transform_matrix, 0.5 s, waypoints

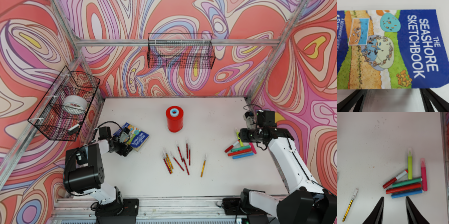R 298 -331 185, 51 1 -86, 2 -100 0, 34. L 323 321 24, 46 -30 -84, -53 -85 2, 84. Camera -115 65 881, 63 -1 -77, -1 -100 0
right matrix: 0.859 0.018 0.512 0.298 0.014 -1.000 0.011 -0.331 0.512 -0.002 -0.859 0.185; gripper: 0.034
left matrix: 0.716 -0.525 0.460 0.323 -0.432 -0.851 -0.299 0.321 0.548 0.016 -0.836 0.024; gripper: 0.084

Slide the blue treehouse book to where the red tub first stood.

right matrix: 0.858 0.019 0.513 0.298 0.016 -1.000 0.011 -0.331 0.513 -0.002 -0.859 0.185; gripper: 0.033
left matrix: 0.724 -0.544 0.425 0.412 -0.470 -0.839 -0.273 0.275 0.505 -0.002 -0.863 0.023; gripper: 0.085
